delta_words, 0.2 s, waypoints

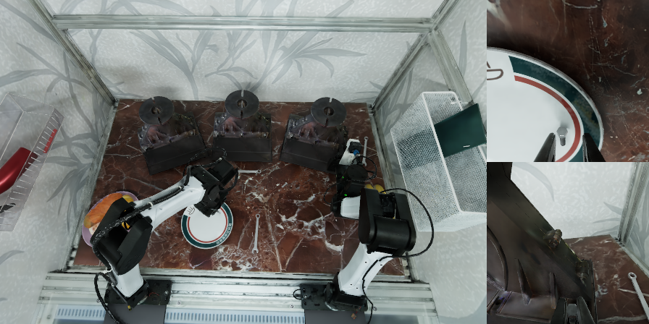R 349 825 447, 15 15 98, 99 3 -15, 10. L -110 892 253, 1 100 2, 61 -2 79, 24. Camera 927, -1 90 43, 100 1 0

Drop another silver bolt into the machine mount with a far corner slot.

R right 1 down 3 away 4 tipaway 0 close 10 L left 3 down 15 near 4 tipnear 2 tipleft 1 close 1
